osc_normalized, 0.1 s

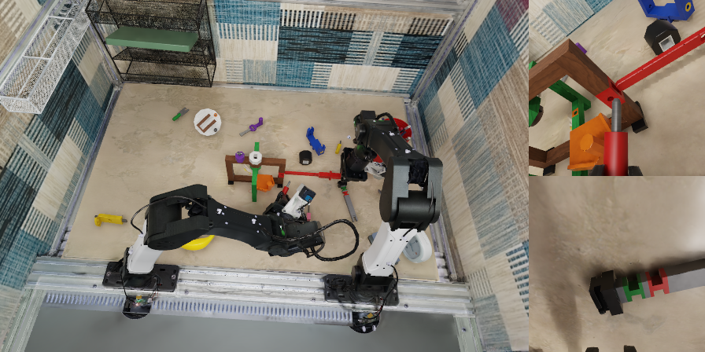R 329 -268 63, 1 15 -99, -100 1 -1, 14. L 231 -77 96, 93 1 -37, -20 -83 -52, 13. Camera -184 -28 946, 49 1 -87, 6 -100 2

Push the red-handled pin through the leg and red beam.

[-0.001, 0.020, 0.000, 0.000, 0.000, 0.000, 1.00, 0.000, 0.000, 0.000, 0.000, 0.000, 0.000, 1.00]
